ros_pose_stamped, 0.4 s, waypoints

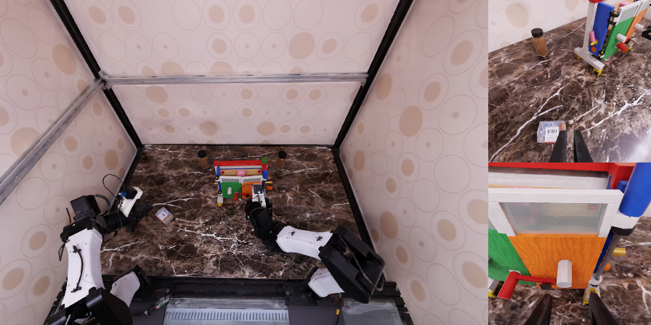R 320 -104 132, 92 9 -37, 11 -99 1, 36. L 235 295 199, 68 -54 -50, -63 -78 0, 9. Camera -121 -72 885, 64 2 -77, 2 -100 -1
right_pose: {position: {x: 0.3203, y: -0.1039, z: 0.1323}, orientation: {x: -0.826, y: -0.047, z: -0.561, w: 0.025}}
right_gripper: {position: 0.0357}
left_pose: {position: {x: 0.2352, y: 0.2947, z: 0.1992}, orientation: {x: 0.816, y: -0.287, z: 0.472, w: 0.167}}
left_gripper: {position: 0.0088}

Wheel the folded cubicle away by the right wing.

right_pose: {position: {x: 0.3420, y: -0.0952, z: 0.1362}, orientation: {x: -0.817, y: -0.044, z: -0.573, w: 0.035}}
right_gripper: {position: 0.0361}
left_pose: {position: {x: 0.2352, y: 0.2947, z: 0.1992}, orientation: {x: 0.817, y: -0.287, z: 0.472, w: 0.168}}
